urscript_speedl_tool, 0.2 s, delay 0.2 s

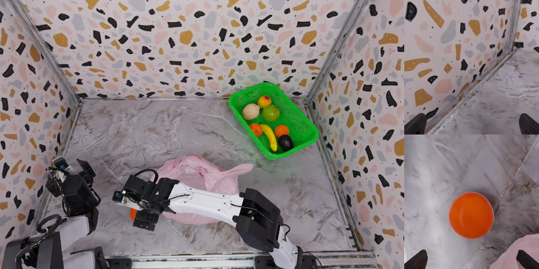R -179 827 252, -37 92 11, 16 -6 99, 93. L -467 781 377, -67 18 72, 74 9 67, 94. Camera 924, 1 83 56, 100 -1 0

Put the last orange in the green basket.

speedl(in_tool([0.006, -0.002, 0.139, 0.00, 0.00, 0.00]), a=5) # right
rq_move(1) # right
speedl(in_tool([0.000, 0.000, 0.000, 0.00, 0.00, 0.00]), a=5) # left
rq_move(0) # left
